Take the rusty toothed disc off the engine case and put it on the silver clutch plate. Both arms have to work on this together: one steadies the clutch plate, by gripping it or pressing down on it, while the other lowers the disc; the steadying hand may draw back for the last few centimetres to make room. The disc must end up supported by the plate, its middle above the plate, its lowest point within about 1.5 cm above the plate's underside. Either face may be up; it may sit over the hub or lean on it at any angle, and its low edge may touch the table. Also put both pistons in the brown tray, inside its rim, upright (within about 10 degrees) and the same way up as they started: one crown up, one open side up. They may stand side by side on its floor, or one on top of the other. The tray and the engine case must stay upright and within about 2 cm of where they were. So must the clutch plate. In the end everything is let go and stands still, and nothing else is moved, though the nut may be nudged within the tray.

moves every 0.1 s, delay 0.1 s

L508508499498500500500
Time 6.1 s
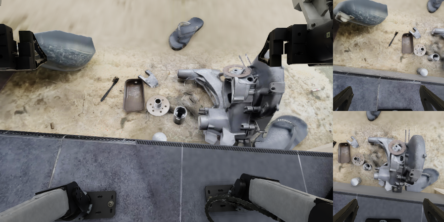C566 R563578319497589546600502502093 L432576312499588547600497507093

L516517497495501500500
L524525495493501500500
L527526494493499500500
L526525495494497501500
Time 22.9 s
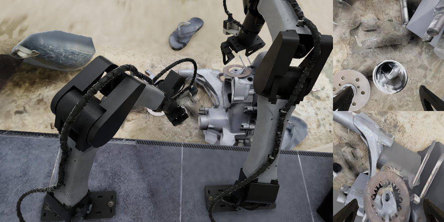C566 R567638366505600499593496537093 L519673325539590520552496415092

R497510494494497499500 L509499503502499496500
R497507494495497499500 L507498505502499496500
R497506493495498499500 L507497506503499496500
R497505493495498500500 L507497506503499496500
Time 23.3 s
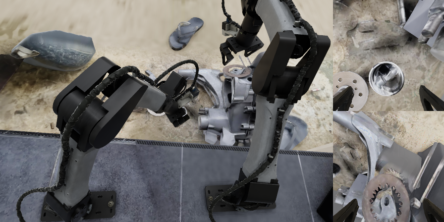C566 R567639367506600498593495537093 L519673325539590519552496415092

R497505492495498500500 L507497506503499496500
R498505493495498500500 L505497504502499497500
R498504493496499500500 L504499502
R499502495 L502499500
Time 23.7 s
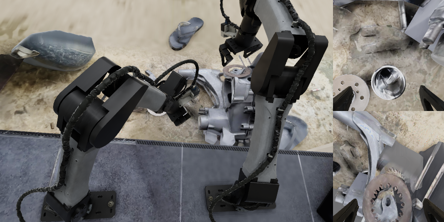C566 R566641366506600495592497539093 L521672327541588522553497415092

R500500497
hold
L500501498
L500501498
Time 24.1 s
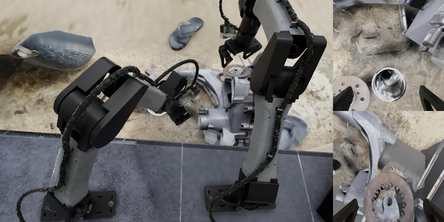C566 R566641365506600494592497539093 L521672327542588522553497415092

L499501498
L499501498
L499501498
L499501498
hold
R499508500498500499500
R498517500496500498500
R499522499494500497500 L500511498
R499524498494500497500 L501520497
R501517496495500497500 L502526497
R504508495497501498500 L502527498
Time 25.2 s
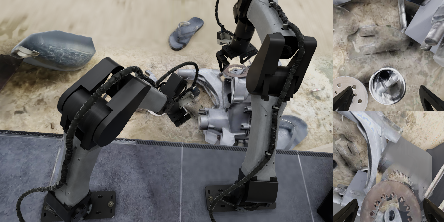C566 R566648364508599488591497541093 L521678325541589521552496415092

R505503493 L503521501
R505501490 L504516505502499498500
R505497494 L504508506503499498500
R504491501503501499500 L504502506503499498500
